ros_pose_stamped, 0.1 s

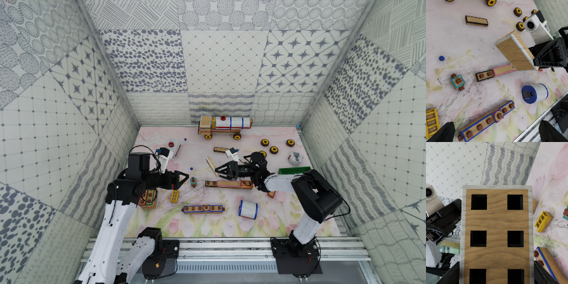R 282 29 184, -1 100 -4, 23 -4 -97, 63. L 222 194 262, 48 -61 -63, -38 -79 48, 82. Camera -112 59 894, 63 -1 -78, -1 -100 0
right_pose: {position: {x: 0.2819, y: 0.0295, z: 0.1842}, orientation: {x: -0.716, y: -0.089, z: -0.076, w: 0.688}}
right_gripper: {position: 0.0629}
left_pose: {position: {x: 0.2223, y: 0.1941, z: 0.2622}, orientation: {x: 0.896, y: -0.107, z: 0.306, w: 0.304}}
left_gripper: {position: 0.0822}

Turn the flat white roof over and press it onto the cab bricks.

right_pose: {position: {x: 0.2561, y: 0.0320, z: 0.2552}, orientation: {x: -0.644, y: 0.000, z: -0.102, w: 0.758}}
right_gripper: {position: 0.0221}
left_pose: {position: {x: 0.2263, y: 0.1694, z: 0.2883}, orientation: {x: 0.863, y: -0.048, z: 0.293, w: 0.409}}
left_gripper: {position: 0.0818}
